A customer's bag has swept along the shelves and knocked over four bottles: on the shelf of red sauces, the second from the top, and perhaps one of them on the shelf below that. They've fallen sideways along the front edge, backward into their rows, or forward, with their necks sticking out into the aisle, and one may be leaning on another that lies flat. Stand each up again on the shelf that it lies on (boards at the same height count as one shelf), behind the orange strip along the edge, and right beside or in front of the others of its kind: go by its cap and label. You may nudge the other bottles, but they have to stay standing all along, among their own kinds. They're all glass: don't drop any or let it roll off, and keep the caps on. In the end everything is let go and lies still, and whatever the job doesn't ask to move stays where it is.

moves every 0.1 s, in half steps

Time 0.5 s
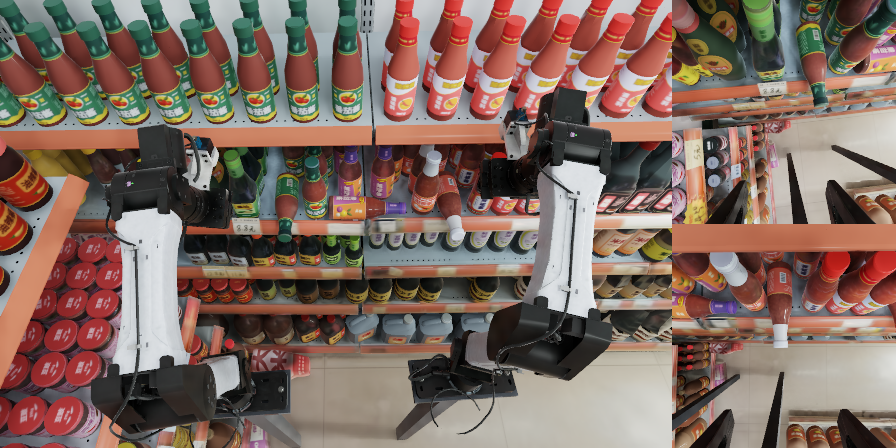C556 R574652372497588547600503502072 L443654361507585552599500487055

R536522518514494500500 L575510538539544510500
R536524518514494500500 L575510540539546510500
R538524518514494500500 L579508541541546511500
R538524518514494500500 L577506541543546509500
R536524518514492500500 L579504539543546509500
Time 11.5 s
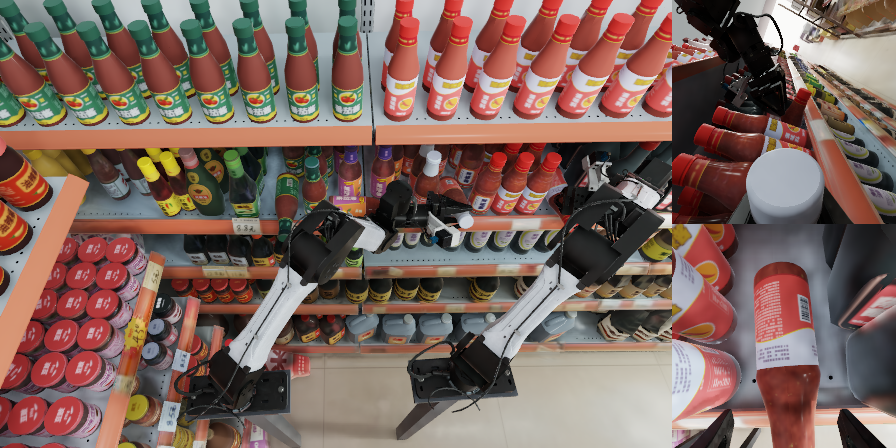C556 R641705403495577564600509497072 L576698387600503502498591458037

L501492494
L501494496
L500494498
L500494498
L500494498
L500494498
L500494498
L500494498
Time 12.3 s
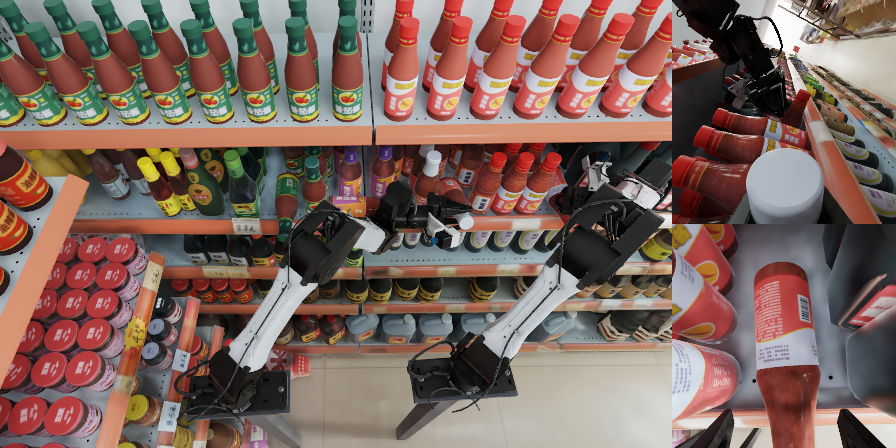C556 R641705403495577564600509497072 L576698387600503501498591459037

L500494500
L500494500
L500492500
L500492500
L500494502
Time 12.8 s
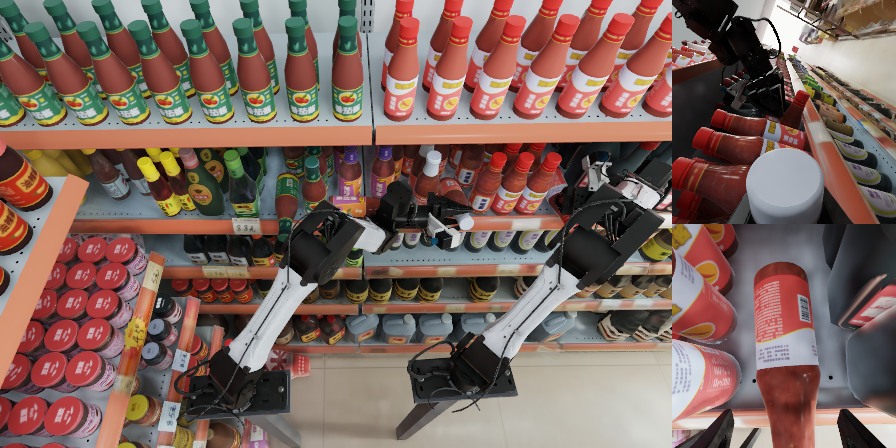C556 R641705403495577564600509497072 L576698386600503501497591459037

L500494502
L499494504
L499494504
L500494502
L500494502
L500480500492494489490
L501466496481490477490
L503454496475484468490
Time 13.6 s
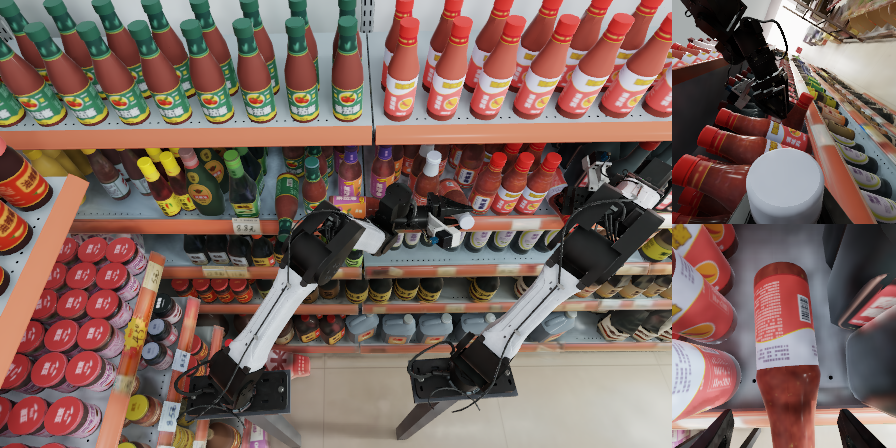C556 R641705403495577564600509497072 L576696386600499503502589454037

L502448500470480461490
L501448506470476459490
L496448514470472457490
L491450521471468455490
L486452526473464455490
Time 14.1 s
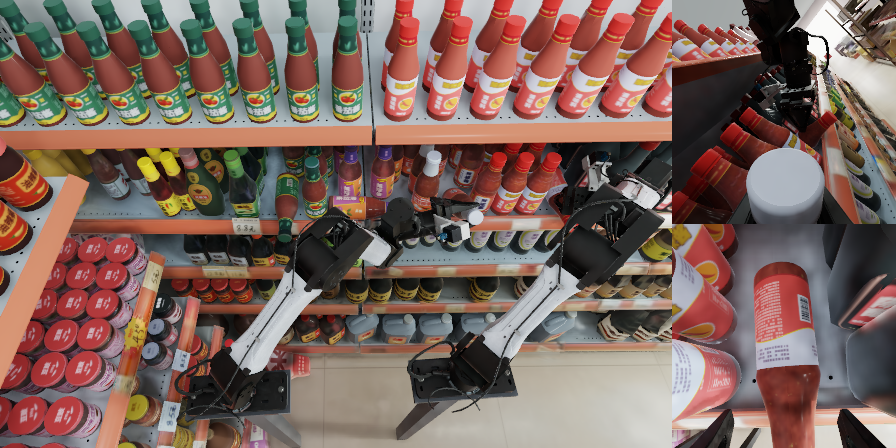C556 R641705403495577564600509497072 L579688383598484515522574436037

L483454532473462455490
L480454535475460455490
L477456541475456455490
L473458542477454456490
L470460546476452458490
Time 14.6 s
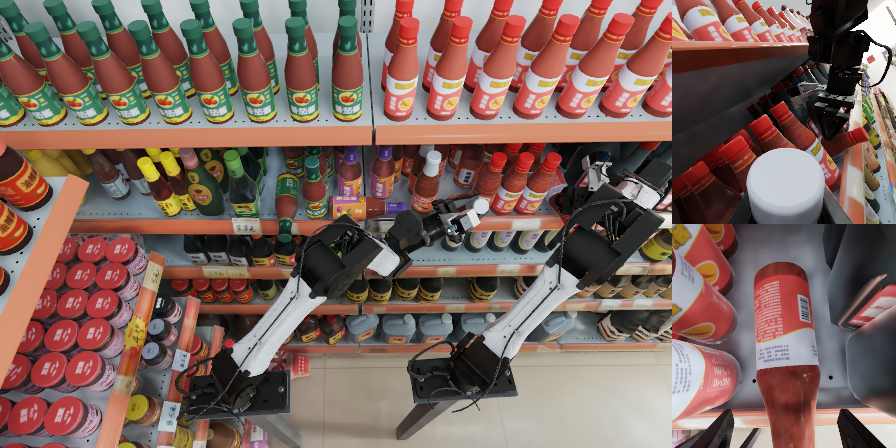C556 R641705403495577564600509497072 L580682386589473538546554430037

L468462550476452460490
L467462555476452462490
L469462558474452461490
L473462556473452463490
L474464559473452465490
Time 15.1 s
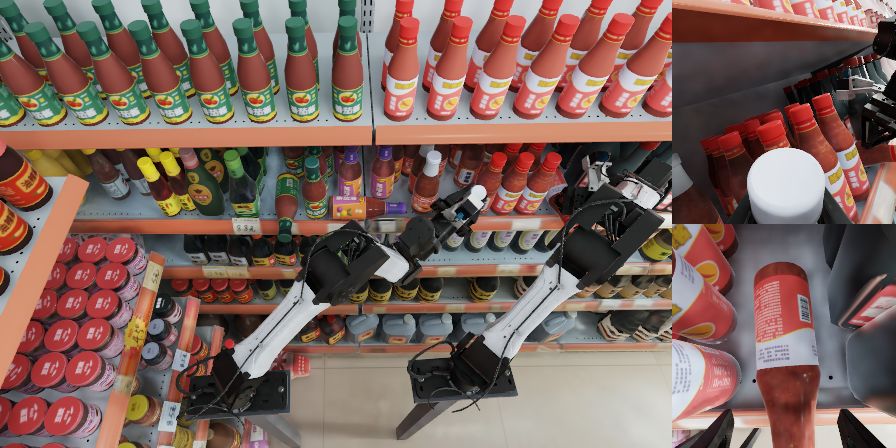C556 R641705403495577564600509497072 L578680393573471561568535435037

L474468561473452467490
L472472562472450469490
L470476564472450473490
L470484564472448475490
L470492560473452479490
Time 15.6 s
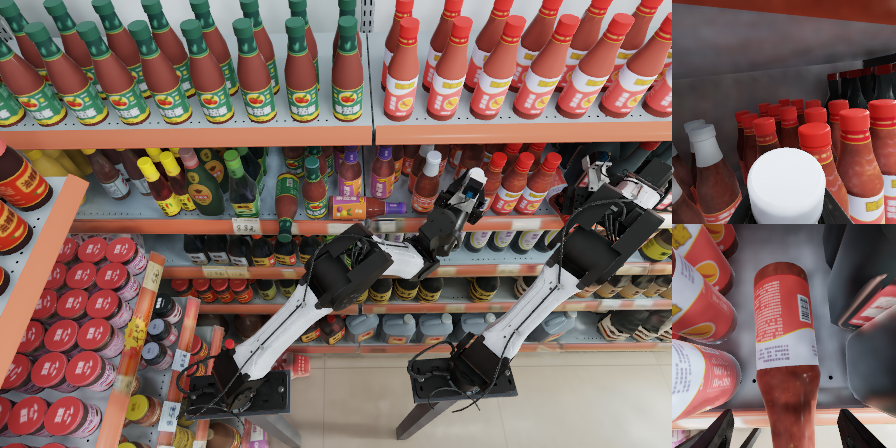C556 R641705403495577564600509497072 L577677402551478583586515451037

L473496554477456482490
L474508547480462487490
L478516535485472490490
L483524530487476492490
L486530526487478494490
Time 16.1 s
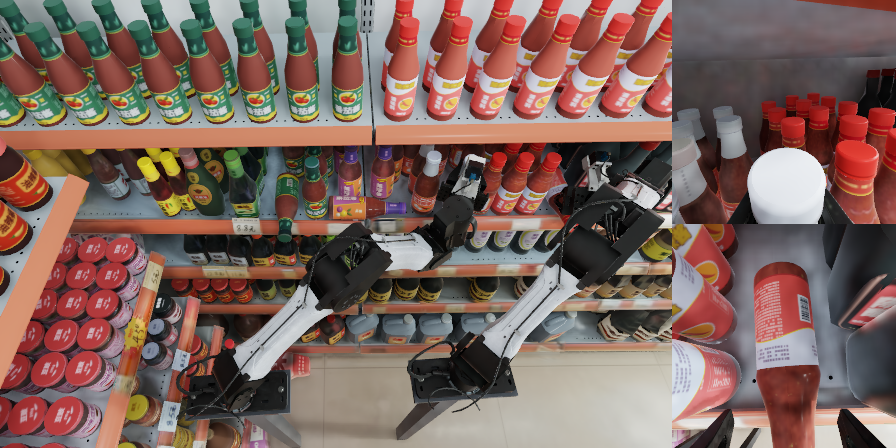C556 R641705403495577564600509497072 L574674409533486593594504467037

L490528527489478494490
L490524527489478494490
L490522525491480493490
L491520519495484495490
L492520515499488496490
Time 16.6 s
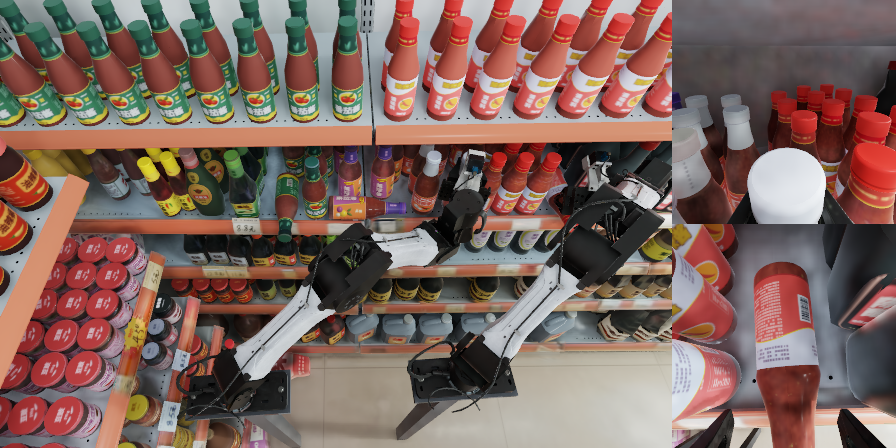C556 R641705403495577564600509497072 L573676412525494597597501475037

L492518511501490496490
L494514509503492494490
L494510509503492492490
L496508510505492493490
L495506507505494495490
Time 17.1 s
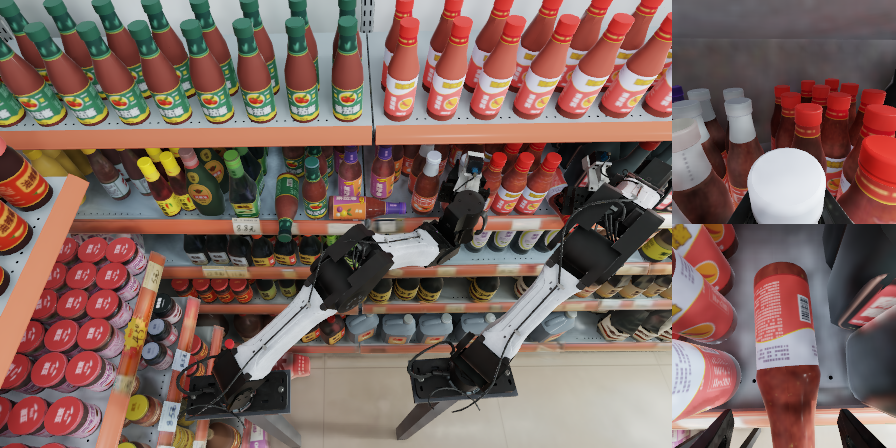C556 R641705403495577564600509497072 L573679413523494597597501477037

L495498503505496495490
L495490503503498494490
L498492502
L500494502
L500496502
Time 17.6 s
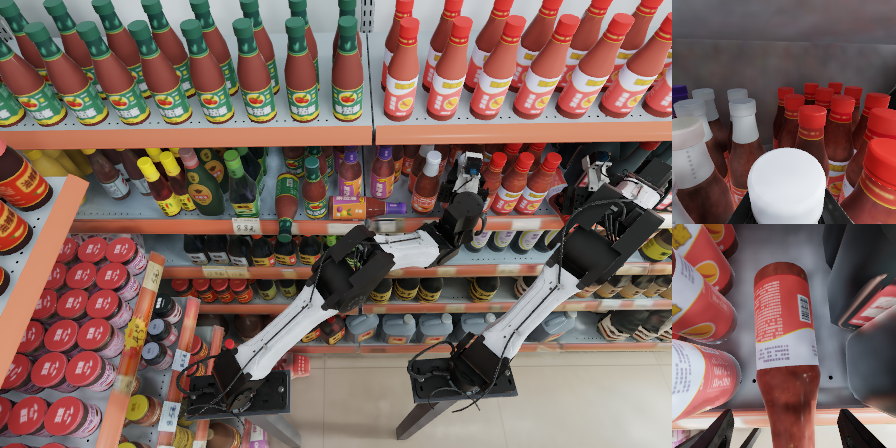C556 R641705403495577564600509497072 L573678413521493597598499479037

hold
hold
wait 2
R502508500500492502500 L500506502
R502518498500486502500 L500512502498500502490
R502518498500486502500 L501518504
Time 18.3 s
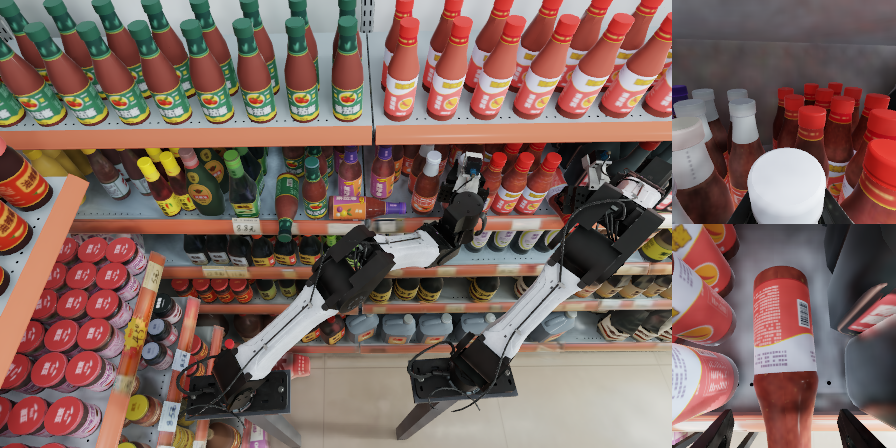C556 R641705404493577564600508501072 L573678413521492597598499479037

R495516493497490504500 L501520504496500501490
R495508491497494504500 L500516502
R497500493 L500512500
R499508506 L500514500
R495516519 L500512500
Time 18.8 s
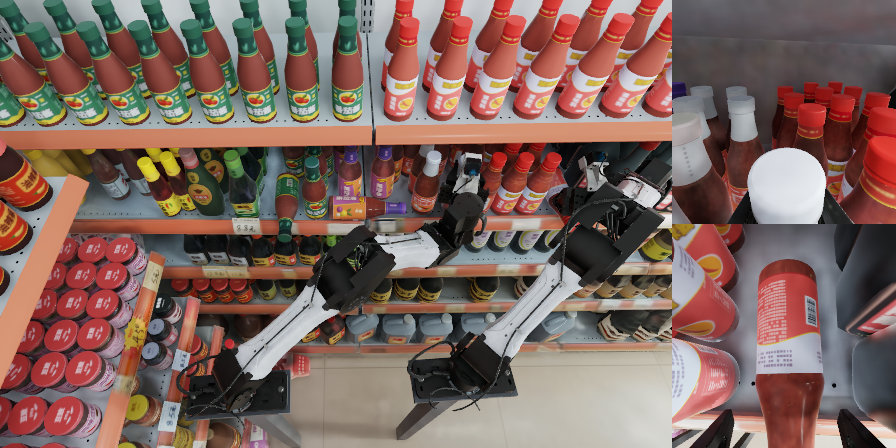C556 R641707404491577563600509504072 L573679413521492597598498479037

R495524532 L500514500
R494526536 L500514500
R492522539 L500514500
R496516538 L500514500
R501512531 L500512500
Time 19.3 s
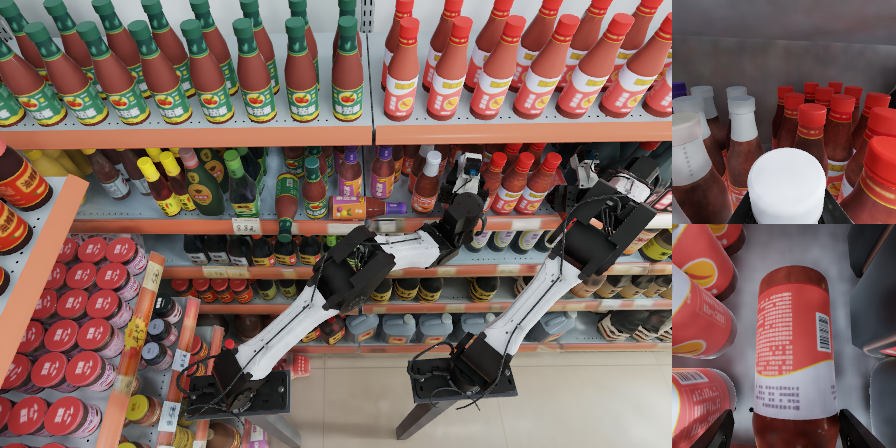C556 R639711410488577563599511506072 L573679413521492597598498479037

R505508521 L500512500
R506508515 L500512500
R505508517 L500512500
R505510519 L500512500
R503512521 L500512500
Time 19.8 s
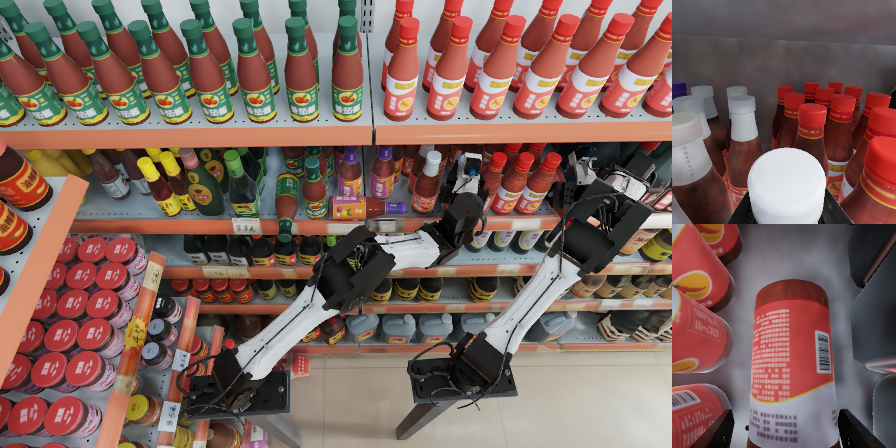C556 R639712414488577563599511505072 L573679413521492598598498479037

R501514518 L500512500
R504510513 L502512500
R505508509 L502512500
R507504505 L500512500
R507502505 L502512500
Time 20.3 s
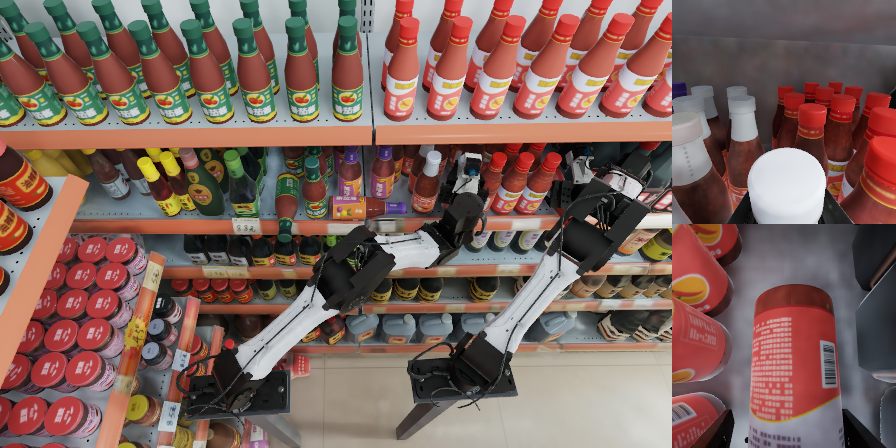C556 R639713415488577563599511505072 L573679413521492598598498479037

R505504505 L500512500
R506506503 L502510500
R504506503 L500510500
R502504502 L500510500
L500510500
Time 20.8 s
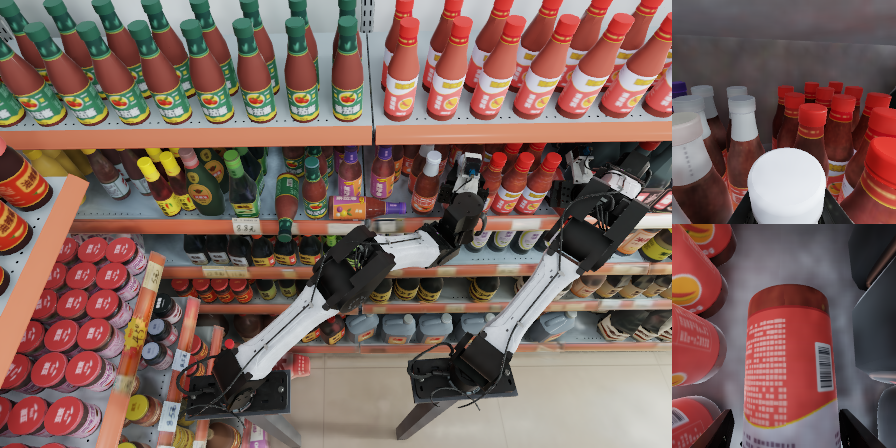C556 R640714415490577563599510504072 L573679413521493598598498479037

L502510498
L500510498
L500510500
L500508500
L500508500
L500508500
L500506500
L500506500
L500506500
L500506500
L500506498
L500506500
L500506500
R500500500502500500460 L500496500500500500518
R500500500502500500460 L502484498500500500518
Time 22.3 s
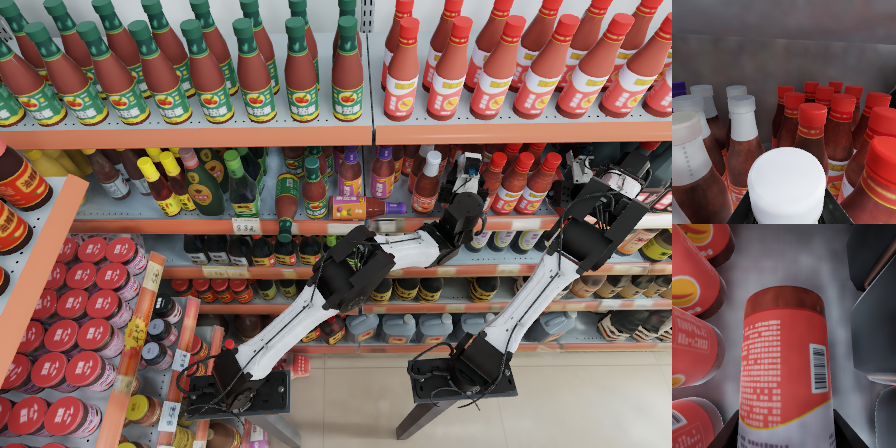C556 R640714416490577563599510504057 L573681413521495598598500479045

R497490493510500500460 L502484498500500500516
R498480486518500501460 L500458500507500491500
R497470479524498500460 L495444483511498483500
R495462479524498502490 L491438468513498482500
R500456476522500501490 L488430462513496480500
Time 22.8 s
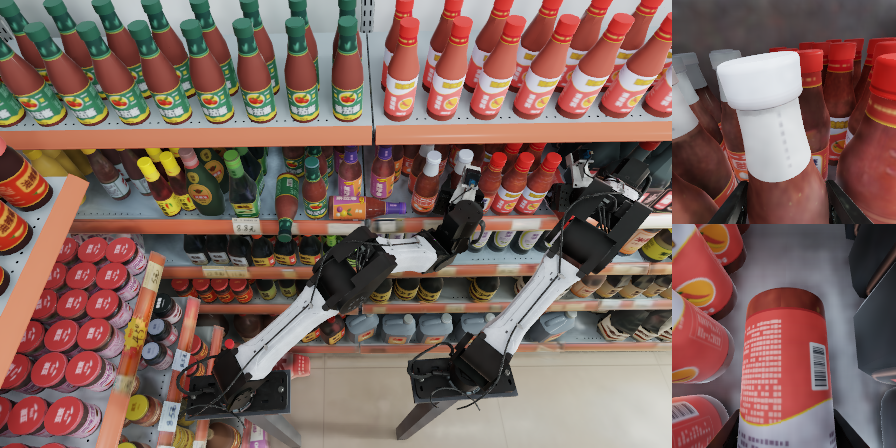C556 R639713415490572569599509506058 L573691411524504597597508476053

R503460480516500501490 L490398472518494475500
R505456483516500501490 L489384480521492471500
R504454485516500501490 L486382486521492469500
R504452485516502499490 L484382483521492469500
R504450485514502498490 L489380480521494469500
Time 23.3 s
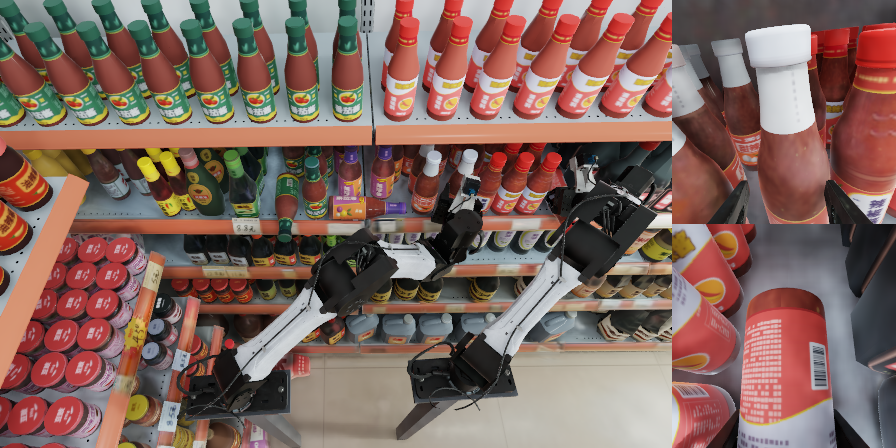C556 R638712412488567573599510506057 L571693406524507597596510475054

R506448487514500498490 L493378479521494467500
R506446489517500497490 L495378481523494467500
R506444489517500497490 L495380483521494467500
R503444492517500497490 L494382489521492467500
R505446497515500496490 L493382495521492469500
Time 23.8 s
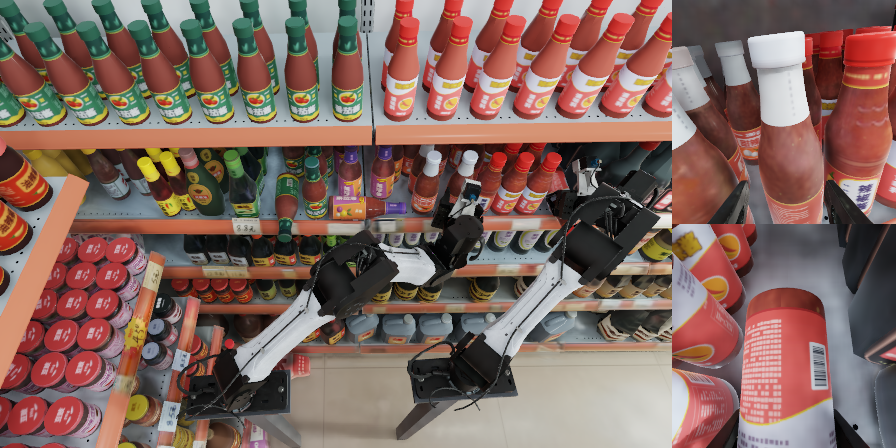C556 R638711410488565575599511506057 L571693402524506597596510475054

R504446499515498494490 L494382497521492467500
R504446499513498494490 L494382499521494469500
R504446499513498494490 L494384499521494469500
R504448499513498494490 L496384499521494469500
R506450501513498494490 L496392499519496471500
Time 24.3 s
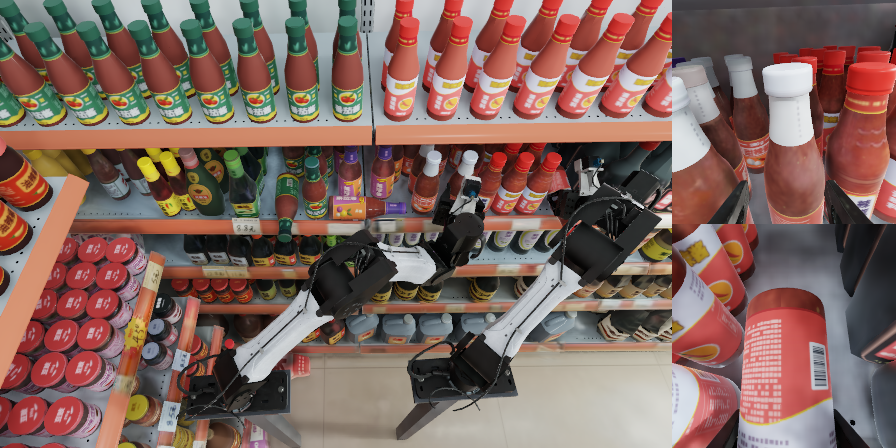C556 R639709410489564576599511506057 L571686403523502597597505477054

R505460505511498496490 L498418498516496476500
R503478507507498497490 L500448500513498484500
R499498504 L502476500507500491500
R500504502 L504494501
R500506502 L504504501
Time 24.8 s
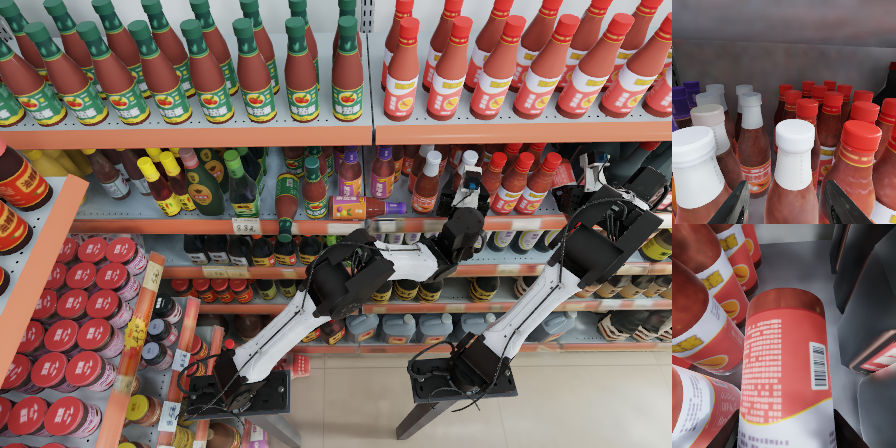C556 R639704410489560579599509507057 L570677402521493598598498479054

R500504502 L504508503
R500504502 L504510501
R500504502 L502512500
R500504502 L502514500
R500504500 L502514502
R502504500 L500514502
R502504500 L500514502
R502504500 L500512500
R502504500 L500512500
R502504500 L500512502
R502504500 L500512502
R502504500 L500512500
R502504500 L500512500
R502498490498512512490 L488520498493506517494
R501492478496522526490 L476530496489510531494
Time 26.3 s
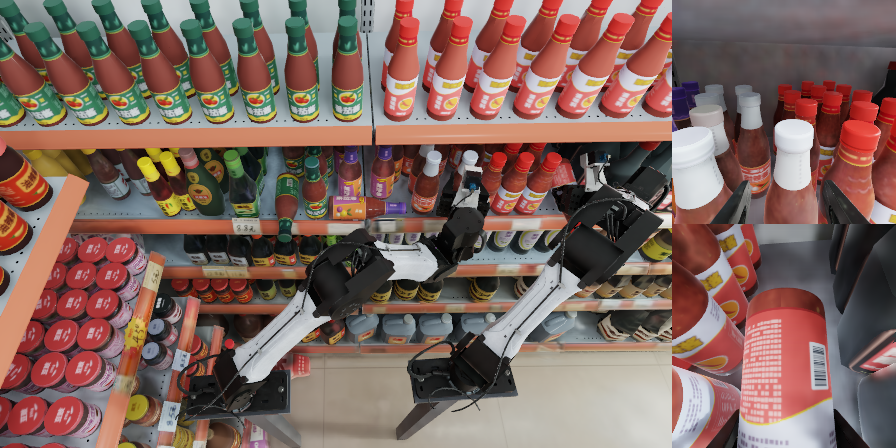C556 R639704410489560579599511505057 L570680402522496597597501478050

R498488471494528536490 L467534493485516544500
R496482463493534543490 L460504494487518544500
R490474460492536547490 L456472499489518541500
R484464463492536547490 L458464499492520539500
R481460467494534548490 L460476496489520541500
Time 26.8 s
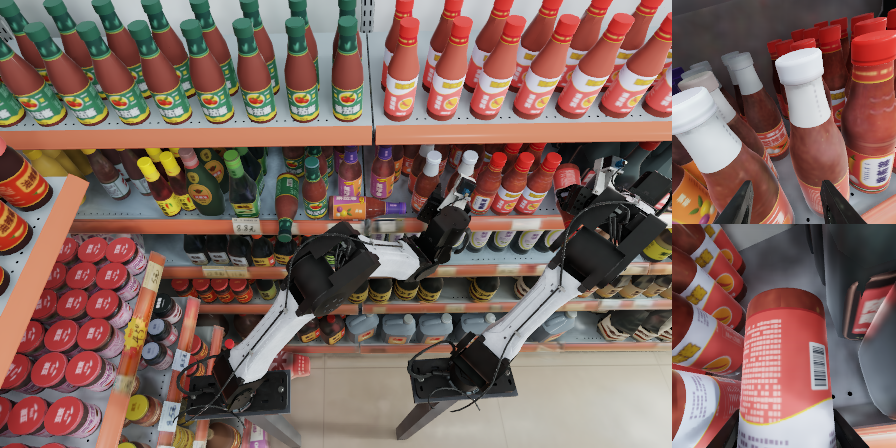C556 R639703406490562578593533485057 L563688400531515594590527466048

R477464468494534550490 L460496494489522545500
R475470468492534551490 L459508493486522548500
R473474467492534553490 L456508495486522548500
R472474471492534553490 L456504497486522548500
R472474471492534553490 L456500497487522546500
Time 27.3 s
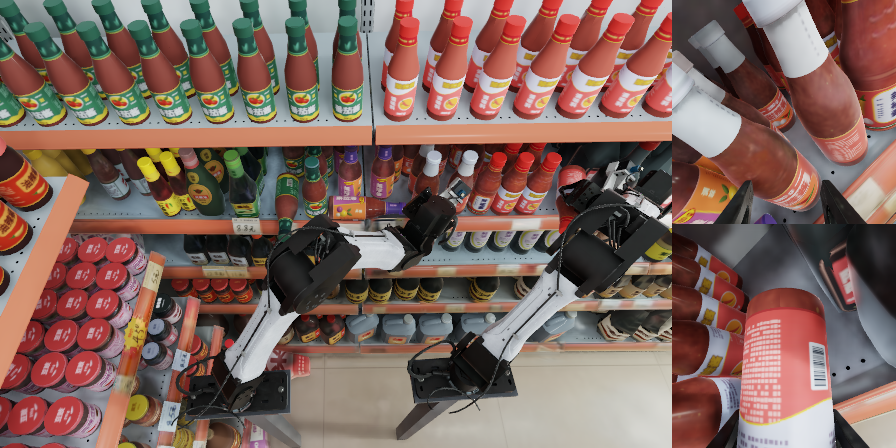C556 R637699403489563577576555466057 L556694400535535587572549451048

R474474474492534553490 L454500495487520546500
R475474476492534553490 L453504492486520548500
R477476478492534551490 L453506492486522548500
R479476480492534551490 L452504494486522548500
R480474483492532551490 L452498498487522546500
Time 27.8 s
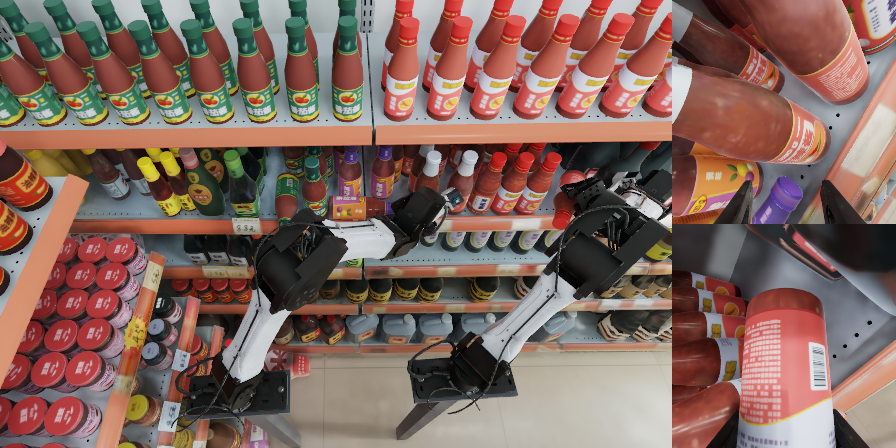C556 R635697401486564576549571449057 L547702398530556577547562437048

R482474485492532551490 L455488501487520544500
R486470488492532551490 L459480502489520543500
R491466493494534550490 L459478502489520543500
R495466495494534550490 L456486499489522545500
R495470495492534549490 L452492498487520546500
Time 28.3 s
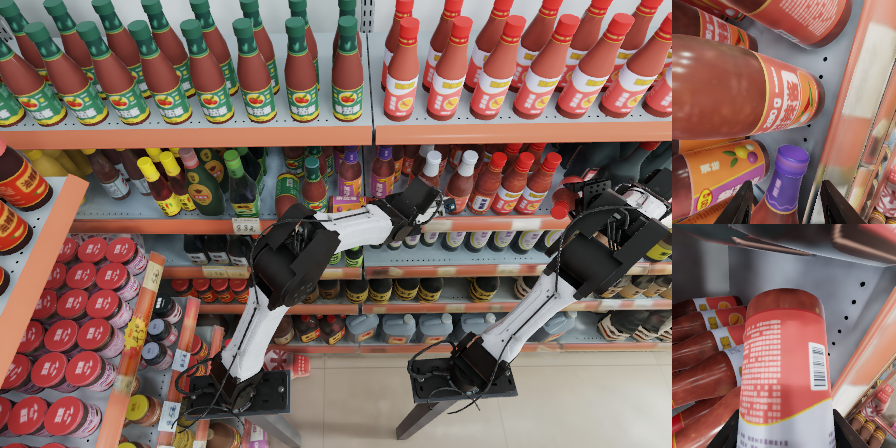C556 R633696400483564575519577439057 L540705398522570568521565427048

R494474497492532549490 L458510512487518541500
R496478499492532551490 L464530525488516537500
R496486499490532553490 L474534522492510525500
R498492502489532555490 L478532511493506517500
R500502502487532557490 L488512500496504510500
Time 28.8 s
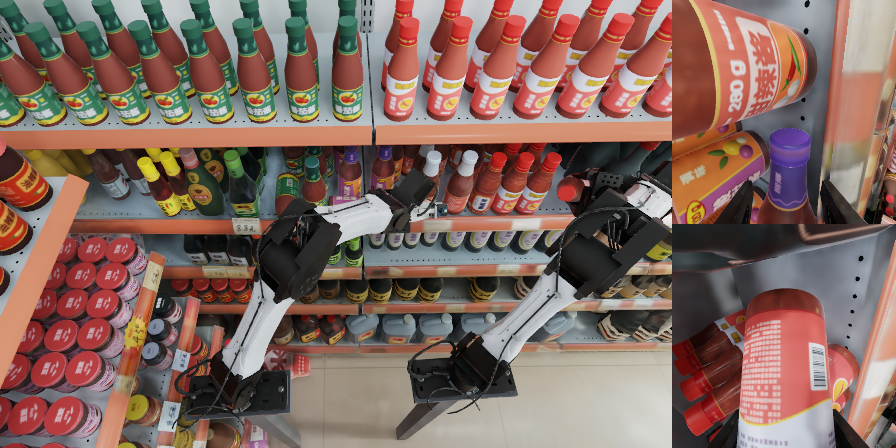C556 R634690402482562576488576436057 L534710401512577562502563422048

R498510502487532559490 L496492501
R498512502487532559490 L497490504
R500508502487532559490 L497490504
R501506504487532557490 L499490504
R503504507487532557490 L499490504
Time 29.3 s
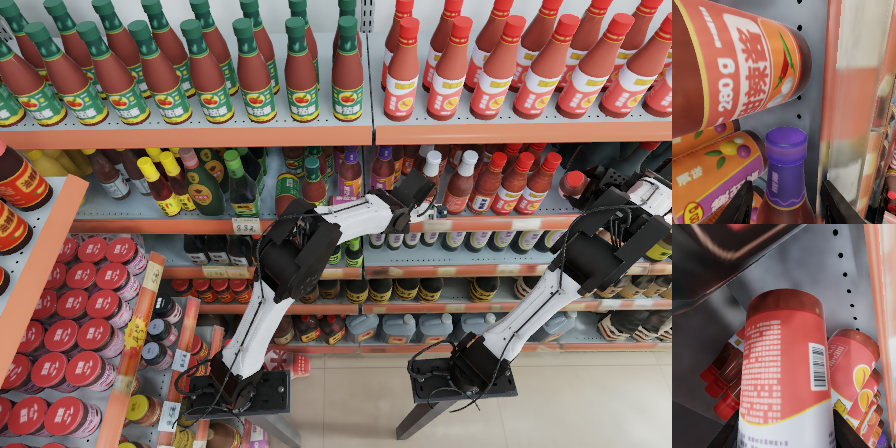C556 R636689405478560577452562438057 L534710401512578562499562422048

R501508506487532557490 L499490504
R499510508485532556490 L499490504
R499514508485532558490 L499490504
R498516510485532558490 L502490502
R494524511485530558490 L502490502
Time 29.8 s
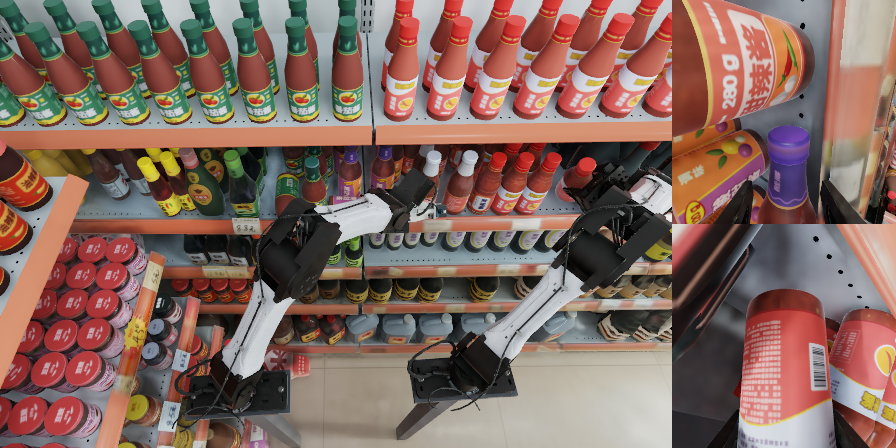C556 R638690408476559577426541446057 L533710401512578562499562422048

R492530511483530558490 L502492500
R492538511481528556490 L500494500
R492540511482524550490 L500494500
R490536511483520542490 L500494500
R487532508485512532490 L500494500
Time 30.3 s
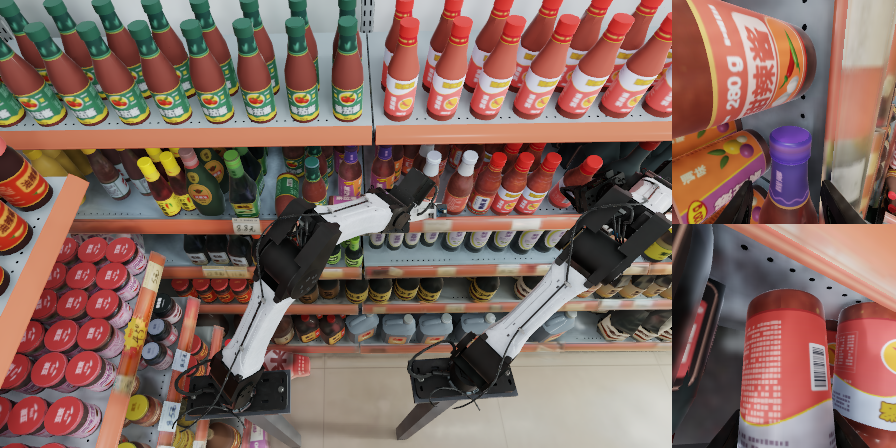C556 R639695410473559576411515457057 L533710401512578562500562422048

R485528508484506522490 L500496500
R483528505485504516490 L500496500
R484532501484502514490 L500496500
R484536499480502513490 L500496500
R488538498480502511490 L500496500
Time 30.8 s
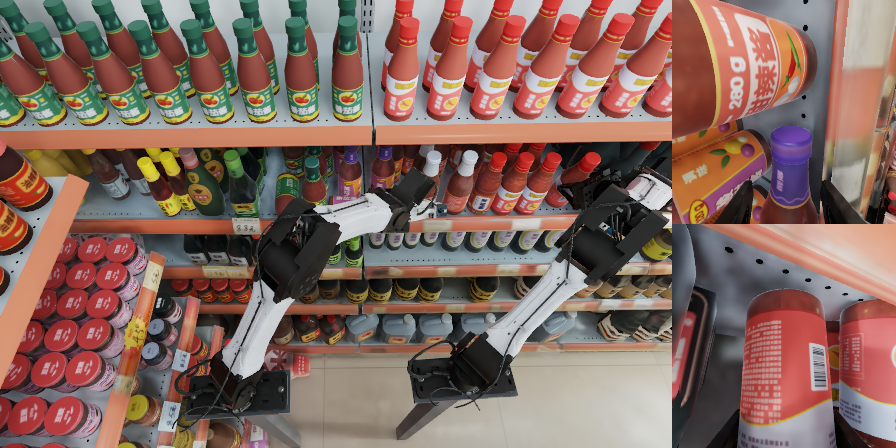C556 R639697413472560574410510458057 L534709402512577562500563422048

R487534494482502509490
R483530489484502510490
R485524490489502508490
R487522492489502508490
R487522492489502508490
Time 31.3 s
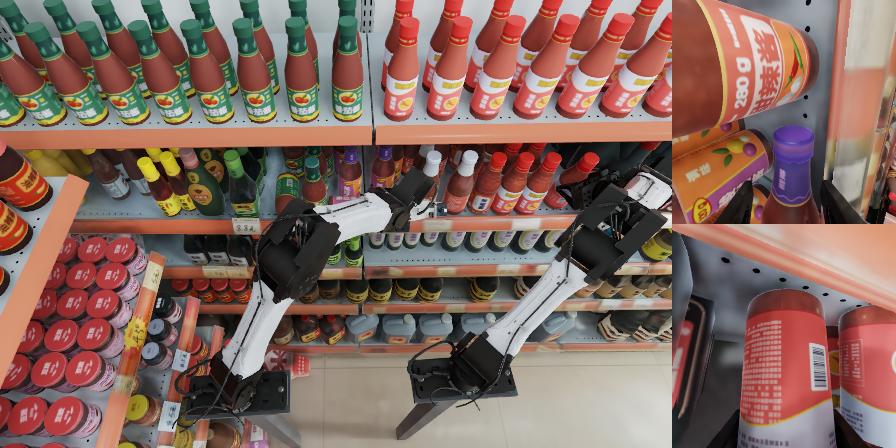C556 R639698413471562573410508458057 L534709402512577562500563422048

R487522492489502508490
R489520492491500507490
R491516494493500505490
R495512495
R495512495
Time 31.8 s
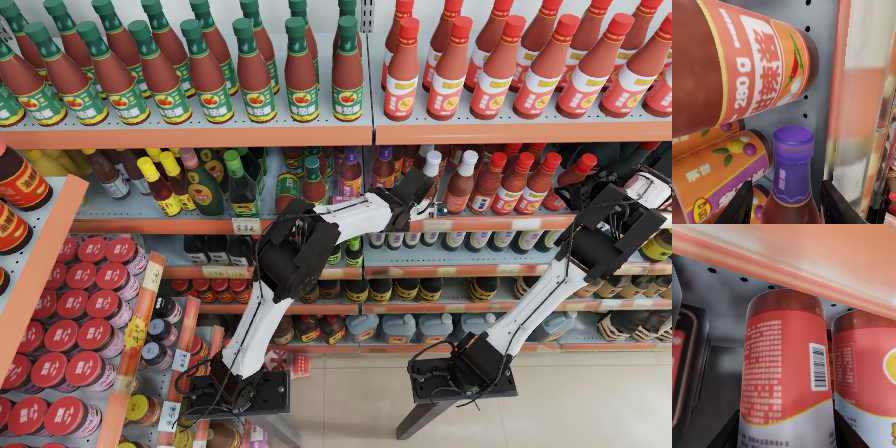C556 R638700412470563571409505458057 L534709402512577562500563422048

R497510495
R497510495
R498510498
R498510498
R498510498
R498508498
R498508498
R496508497
R498508498
R496508497
R498508498
R498508498
R498508498
R498508498
R498508498
R498498500500500502514 L497506506
R500486502500500500510 L494510511
R500486502500500500509 L494514515
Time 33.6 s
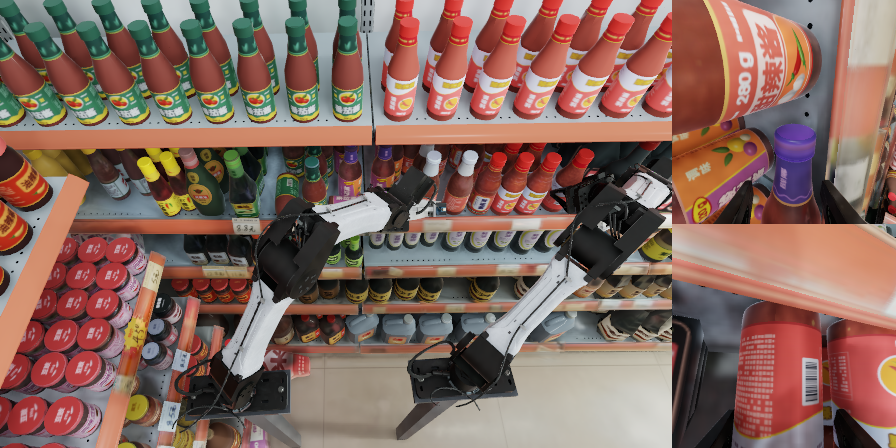C556 R637702412469565569409501458068 L533709402512577562501563422048

R503474505 L497518518
R517460495509500493500 L503526517
R523458485511500494500 L510534516
R526456478511500494500 L510540516
R525456484511500492500 L510540514
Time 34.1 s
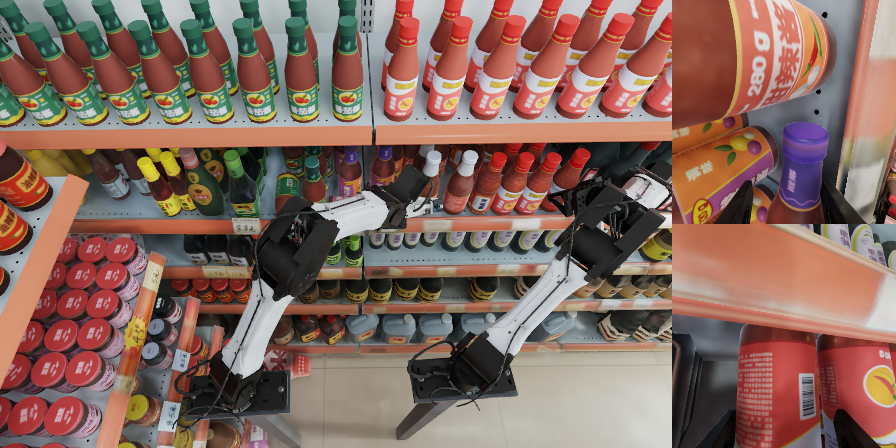C556 R636704410467567567409498458067 L532710404512577563502563422048

R525454482513500492500 L510536516
R525452486514498490500 L511530518
R523452485514498490500 L511526520
R523452483513498492500 L511530520
R525450484515500492500 L509532520
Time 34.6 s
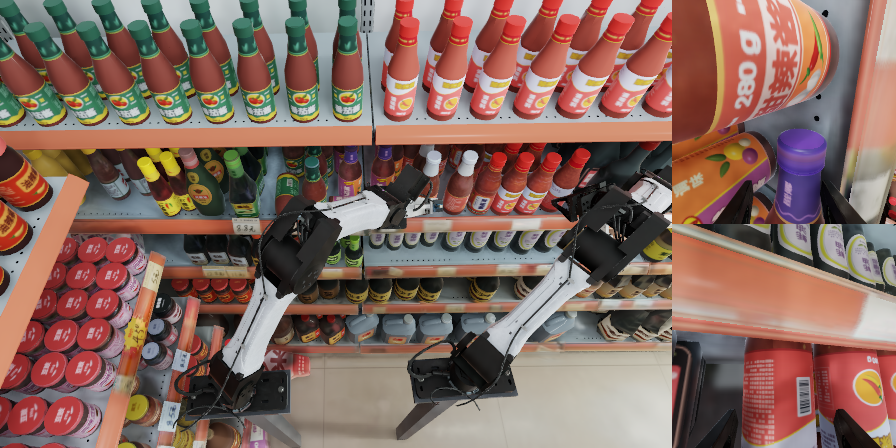C556 R638705406467567566410498457067 L532712406512577562502563422048

R523448485515500492500 L509532520
R520448491516500490500 L507528517
R515448496516498490500 L508524513
R514446500515498492500 L508522511
R516444503518498491500 L508522511
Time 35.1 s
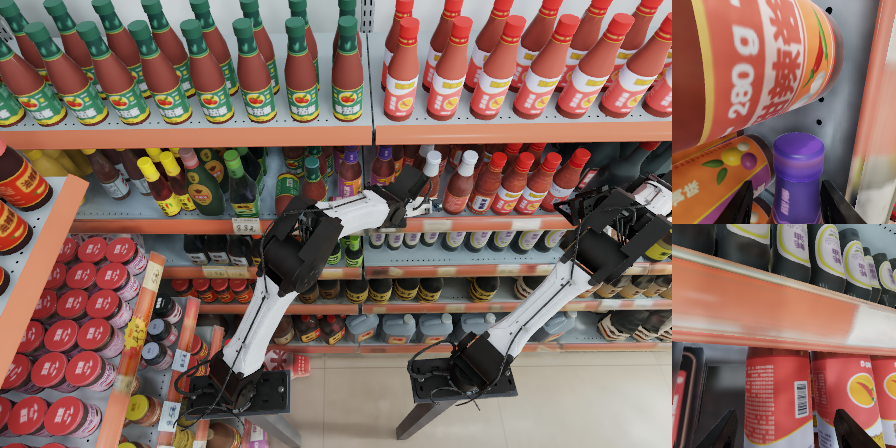C556 R638705404467568566410497457067 L533713407512577562502562422048

R516442503518500491500 L508522511
R517442505518500491500 L505520509
R517446505516500490500 L502514502
R514450504514500490500 L500504500
R509462506509500491500
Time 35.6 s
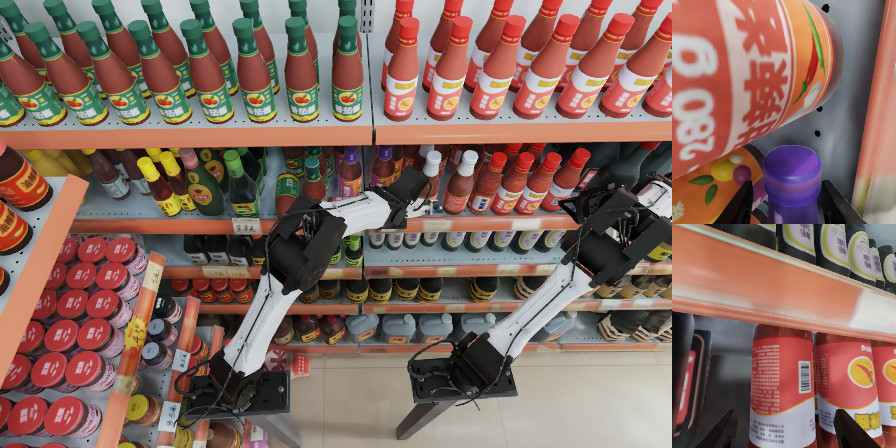C556 R640701404468565569409500458067 L533716408512577562500563422048

R505476507507500495500
R501494504
R502506502
R500508500
R500508500
R500508500
R500508500
R500508500
R500508500
R500508500
R500508500
R500506500
R500508500
R500506500
R500506500
R500506500
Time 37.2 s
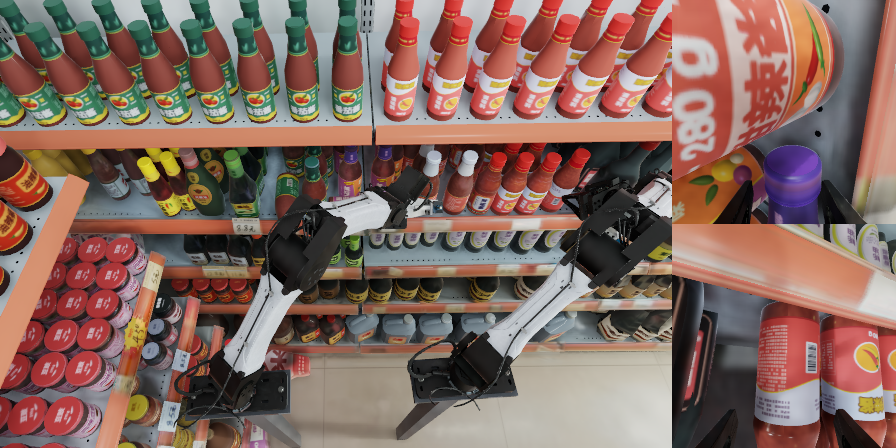C556 R640697405470563571410504458067 L533716408512577562500563422048

R500506500 L500500500500500500460
R500506500 L500500500500500500460
R500506500 L500500500500500500467
L500500500500500500467
L500500500500500500467
